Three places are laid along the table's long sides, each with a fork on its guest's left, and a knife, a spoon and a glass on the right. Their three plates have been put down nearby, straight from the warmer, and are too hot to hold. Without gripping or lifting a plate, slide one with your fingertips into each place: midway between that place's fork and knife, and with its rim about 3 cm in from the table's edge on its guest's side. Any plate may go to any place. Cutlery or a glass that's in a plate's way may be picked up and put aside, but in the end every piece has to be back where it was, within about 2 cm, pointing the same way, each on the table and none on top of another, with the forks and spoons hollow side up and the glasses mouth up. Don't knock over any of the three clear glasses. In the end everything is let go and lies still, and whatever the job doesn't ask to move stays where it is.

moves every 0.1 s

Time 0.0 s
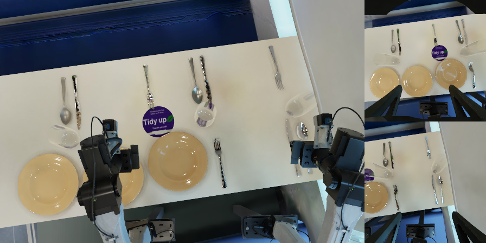C579 R596724278500589546600500500092 L457723274497588548600502503092

L506504499
L512508499
L529516497499498500492
L543521495500497500492
L554528491499494499487
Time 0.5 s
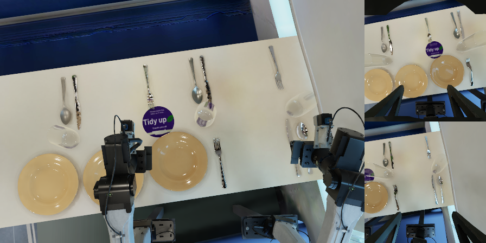C579 R596724278500589546600500500092 L469732274499590544600502498083

L557533491499490499491
L558535491499488499488
L557536492499486499492
L556536493499485499488
L557538496499485499491
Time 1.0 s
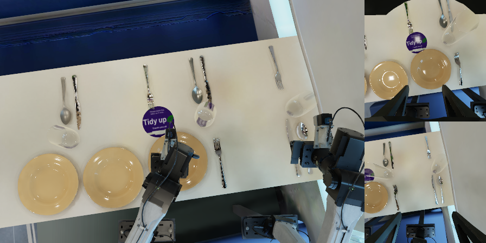C579 R596724278500589546600500500092 L495746269499592540600502498065

L558541496498485499487
L559540496499486499491
L561540496499486499488
L562540495499487499492
L558535497499488498490
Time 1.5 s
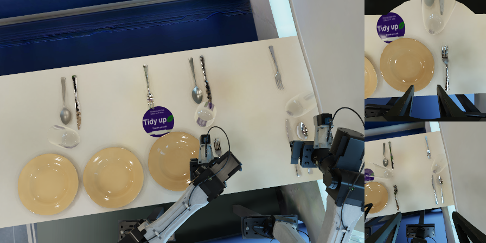C579 R596724278500589546600500500092 L523768265493595532600506506044

L557527500501489496493
L546512505503491495494
L535505505504493495500
L521497507504494495500
L515493507504496496500
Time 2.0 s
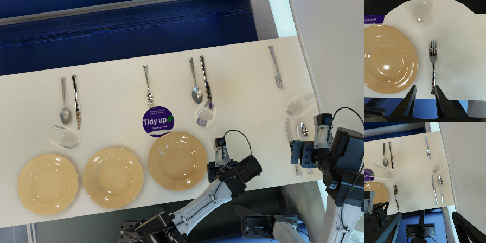C579 R596724278500589546600500500092 L536777264492595529599505512037

L511491507504497497500
L510492507504498497500
L509493506504499497500
L508493506504499498500
L507494505503499498500
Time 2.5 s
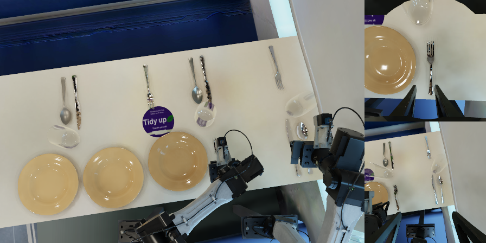C579 R596724278500589546600500500092 L537776264493595531599503514037

L505496504
L502499502
hold
hold
hold
L502507501
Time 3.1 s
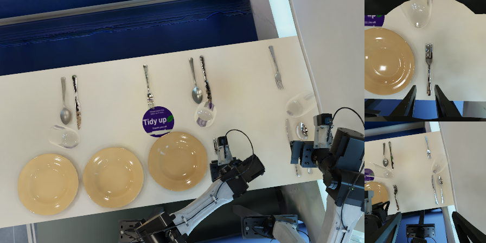C579 R596724278500589546600500500092 L539775266494594533599501515037

L504514501
L504527501
L502538500498501503500
L496545496497501505500
L492547493496501505500
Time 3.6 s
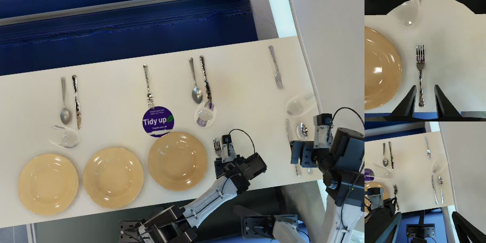C579 R596724278500589546600500500092 L544784269498594535599497515037

L490540492497501505500
L489534492497501504500
L488526492497501504500
L488521492497500504500
L488515493497500504500
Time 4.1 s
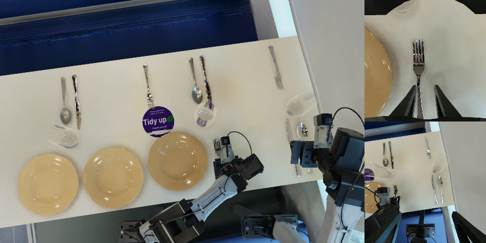C579 R596724278500589546600500500092 L544793268497594535599498514037

L489512493497500504500
L489511493497500504500
L489510493498500504500
L489510493498501504500
L489509493498501504500
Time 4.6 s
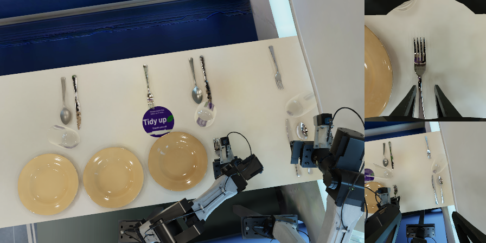C579 R596724278500589546600500500092 L543794268496594534599499514037

L491507495498500503500
L495504497
L497502498
L498502499
hold
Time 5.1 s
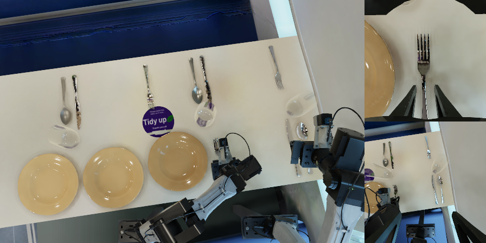C579 R596724278500589546600500500092 L542795267494594533599501514037

hold
L499501499500500500463
L499500499500500500463
L499500500500500500487
L500500499499500500494
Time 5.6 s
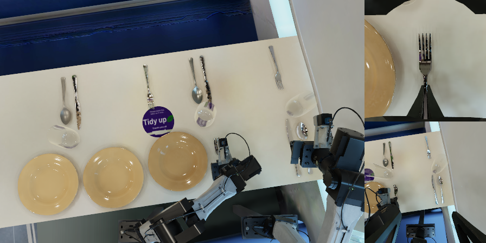C579 R596724278500589546600500500092 L541796267494594533599502514007

L500500500500501500494
L500500500500501500494
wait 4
L500493500
L500485500
L501475500
L505464502
L502458507502499494494
L498455512504498491494
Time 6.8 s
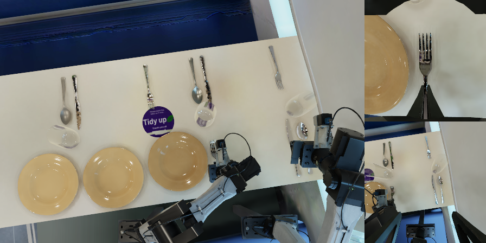C579 R596724278500589546600500500092 L537793264487595529599509514007

L479454513505497491494
L460456515504496493494
L443463520503496495494
L440469525502497497494
L442475536
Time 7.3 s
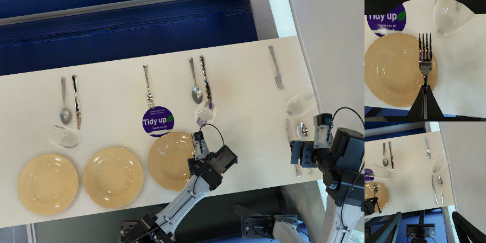C579 R596724278500589546600500500092 L517779272490594532598503522007

L446479545500503498494
L452483554500505498494
L460483562502508497494
L472484573504509497494
L476489577503510497494
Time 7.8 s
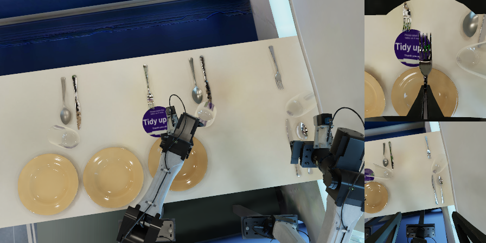C579 R596724278500589546600500500092 L497777290490595530597504523007

L483495579503509497494
L488497582503508497494
L498500577504506497494
L503503572504505497494
L505504560503504497494
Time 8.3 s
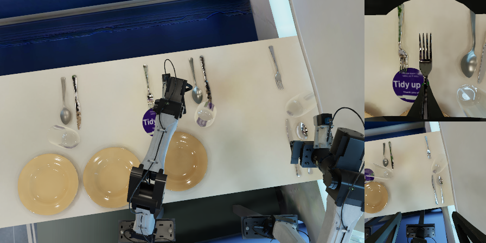C579 R596724278500589546600500500092 L492782322492595529599504516007

L505504554503502497494
L503503544504501497494
L502503539504500497494
L500504526504500498494
L499506518504500498494
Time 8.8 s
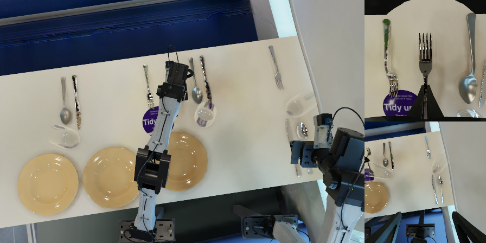C579 R596724278500589546600500500092 L494789335493595529599503514007

L498506513504499498494
L497509509502499498494
L496513504
L496516503
L496514503
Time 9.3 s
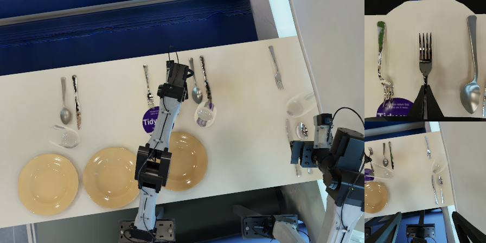C579 R596724278500589546600500500092 L495792337493595532599503513007

L496511503
L496507503
L496504504
L496502504
L496501504
L496501504
L496501504
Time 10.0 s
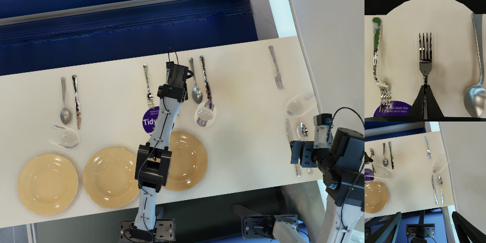C579 R596724278500589546600500500092 L494794337493595531599502514007

L497501504
L498501503
L500499503
L501497503
L501496503
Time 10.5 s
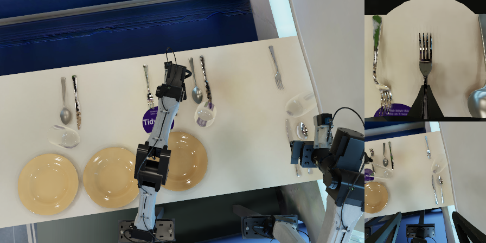C579 R596724278500589546600500500092 L493795337494595531599502514007

L501496503
L501496503
L501496503
L501497503
L501497502
L500498501
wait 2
L500499500501500500518
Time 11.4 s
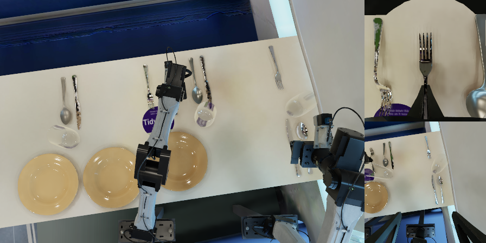C579 R596724278500589546600500500092 L494795337494595532599502514007

L500499500501500500518
L500500499500500500514
L500500498
L500500498
L500500498
L500492498
L500485498
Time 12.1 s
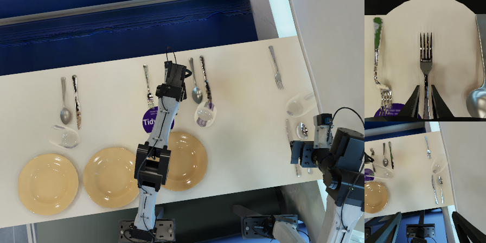C579 R596724278500589546600500500092 L493795337494595530599502514024

L500473501
L501463505503500499500
L497465497503501499500
L493469489503501499500
L482472466501502499506
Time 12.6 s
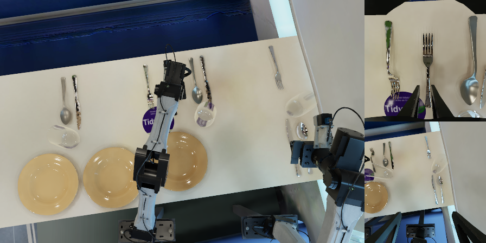C579 R596724278500589546600500500092 L492788334494596529599502514025

L474475448500503499506
L467478435499504498507
L466482430498505498505
L466486426497506499508
L467490426497507499506
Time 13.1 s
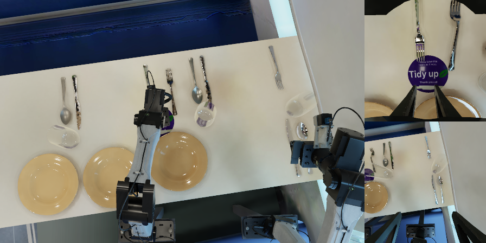C579 R596724278500589546600500500092 L478782305495597524599502511037

L468492426497508499510
L468493427497508499508
L468494426496508499512
L469495424495509499509
L469496425496509499513
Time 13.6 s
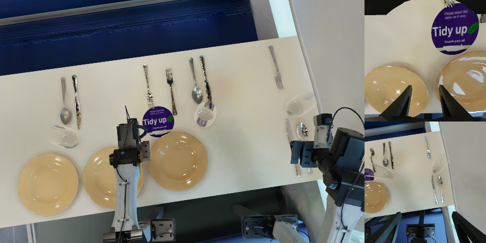C579 R596724278500589546600500500092 L462779274497598517600501507056

L470497426496510499510
L471498426496511499514
L471500426496512499510
L472500427496513499514
L472500428496514500510
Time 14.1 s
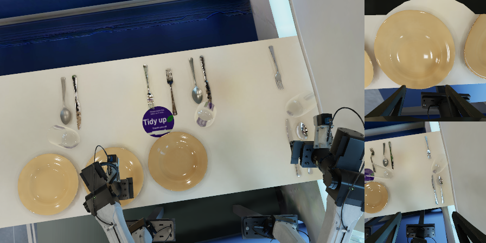C579 R596724278500589546600500500092 L446776242499600510600500507079

L475501434497516500513
L478502439497517500508
L487503455498517499507
L493503469498517499500
L500503485499514499500
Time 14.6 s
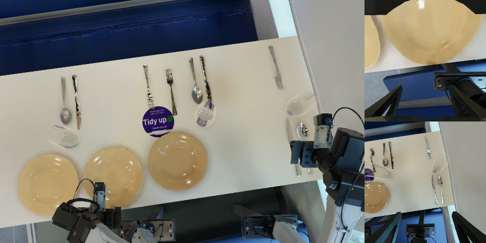C579 R596724278500589546600500500092 L437775222499600506600501500092

L503503494500510499500
L504503498500506498500
L505503499500503498500
L505503499
L505503499
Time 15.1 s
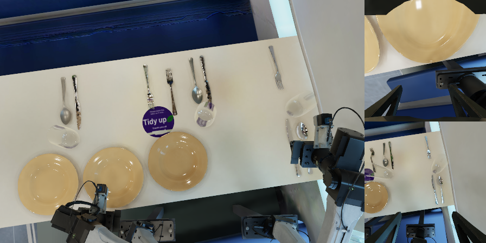C579 R596724278500589546600500500092 L436775220499600506600501492092

L504503499
L504503499
L504503500
L503502500
L501500501
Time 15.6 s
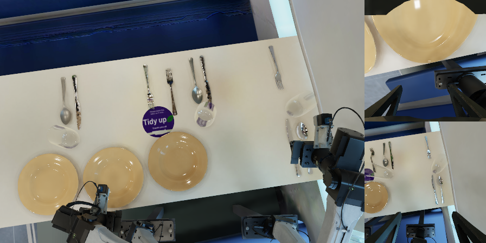C579 R596724278500589546600500500092 L437776220501600506600500492092

hold
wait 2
L500507500
L499514500
L499527499
L498536499500501500500
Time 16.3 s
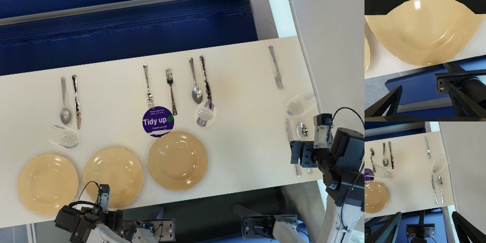C579 R596724278500589546600500500092 L437782220500600506600501492092

L500538498
L501536498
L501529502
L501523505
L502514512
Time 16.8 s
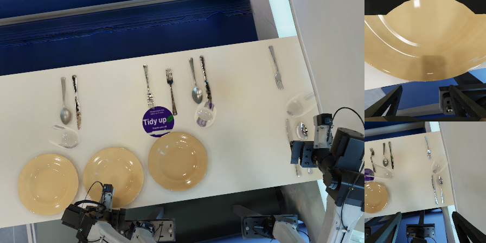C579 R596724278500589546600500500092 L437794220501600506600500491092

L502507517
L503503521500496500500
L504501523501492500500
L504500530503488500500
L505500536504485500500
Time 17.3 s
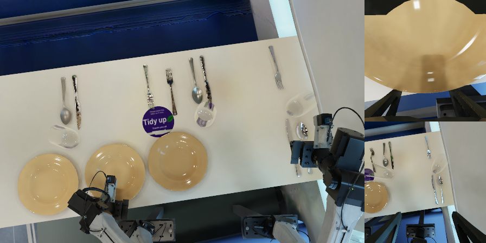C579 R596724278500589546600500500092 L439796227501600507600500491092

L501499543507488500500
L497497548509490499500
L490495551508497499500
L486494555507504500500
L489494558505506500500
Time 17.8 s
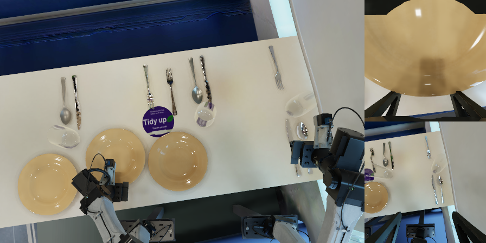C579 R596724278500589546600500500092 L439797243502599513600499496092

L494494560504506501500
L501494560503499501500
L506494560503492501500
L508495559502485501500
L507495558502481502500
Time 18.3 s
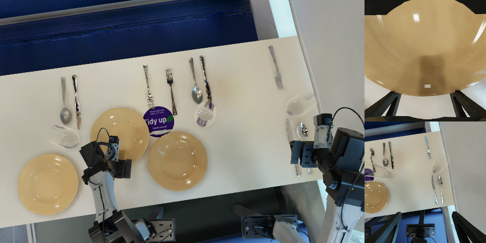C579 R596724278500589546600500500092 L442797266504599514600497493092

L503495559502480503500
L500495559502480503500
L495495561502482504500
L493495561502484504500
L490495558502488504500
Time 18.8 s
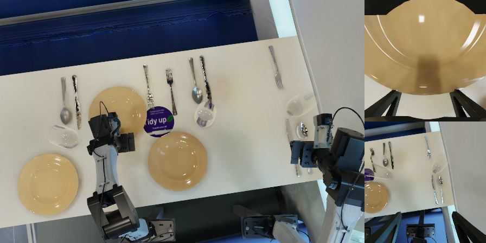C579 R596724278500589546600500500092 L443796288501599515599497511092

L489496556502492504500
L489497548502495504500
L490498542502497504500
L493498531501498504500
L494498526501499504500
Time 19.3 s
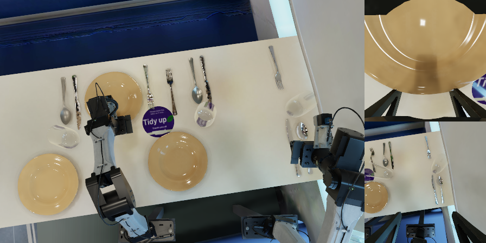C579 R596724278500589546600500500092 L441796302500599515599497516092

L496499521501499504500
L496499521502500504500
L497499517501500504500
L497499513501500504500
L498499511501500504500
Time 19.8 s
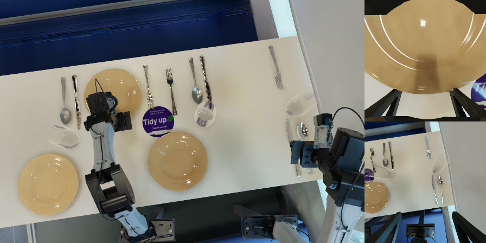C579 R596724278500589546600500500092 L440796305500599516599498516092

L498499511501500504500
L498500511501500504500
L498500511501500504500
L498500509501499503500
L498500506
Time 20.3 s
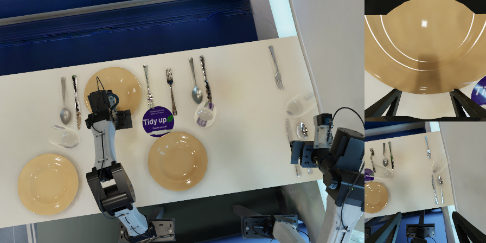C579 R596724278500589546600500500092 L440796306498599516599500515092

L499500504
L499500502
hold
hold
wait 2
L501498493
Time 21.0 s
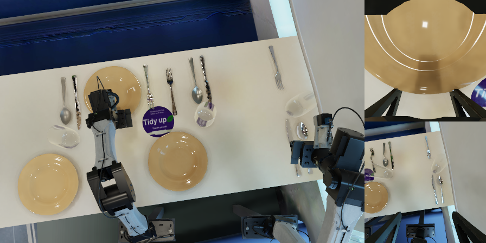C579 R596724278500589546600500500092 L439796307496599516599501516092

L502495486
L503486481
L504475475
L505466478500505500500
L507465481501510500500
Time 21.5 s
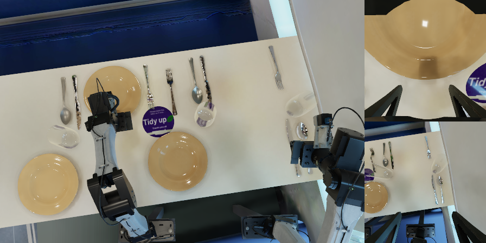C579 R596724278500589546600500500092 L441790303496599516599501515092

L513473477499523500500
L518477474498535500500
L523481470498546499500
L528485468498552498500
L531489467497556498500
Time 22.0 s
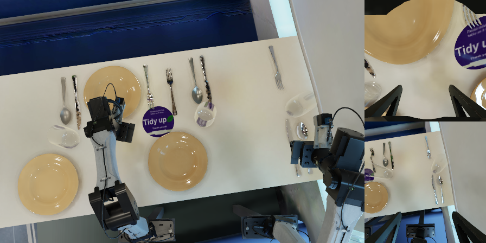C579 R596724278500589546600500500092 L445783295501599512596502474092

L533490467497558499500
L533489467498559499500
L532489467499559499500
L530488467499559499500
L530489466499559499500
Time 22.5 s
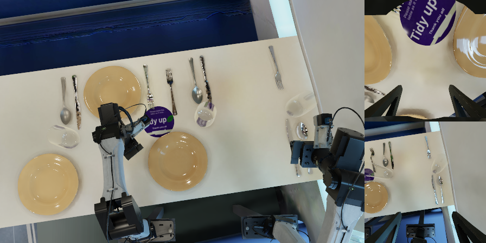C579 R596724278500589546600500500092 L455779285505600505558501418092

L528490467499556499500
L526491468499552499500
L522493471499545499500
L519495473499540500500
L515496476498532500500
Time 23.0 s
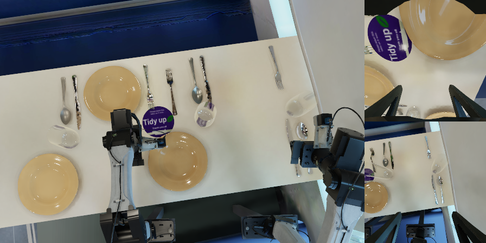C579 R596724278500589546600500500092 L463776278505600501505501400092

L512497477498526500500
L507498482498517499500
L505499483498511499500
L504500485498506498500
L504500486498505498500
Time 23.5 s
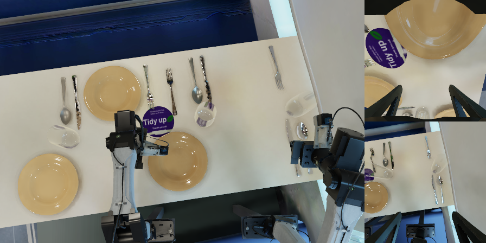C579 R596724278500589546600500500092 L464776277504600500489500401092

L504500486498504498500
L504500486498503498500
L504499489499502498500
L503499494
L503500497
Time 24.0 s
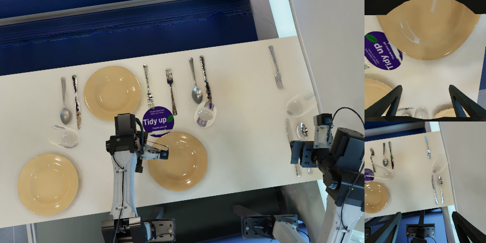C579 R596724278500589546600500500092 L465775274505600499487499401092

L503501498
L502501499
hold
hold
hold
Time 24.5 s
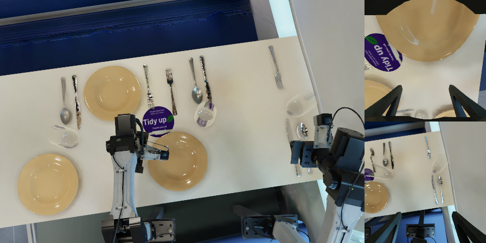C579 R596724278500589546600500500092 L465776273506600498486499401092

hold
L500507499
L500514499
L501527498
L501535500
L501538498
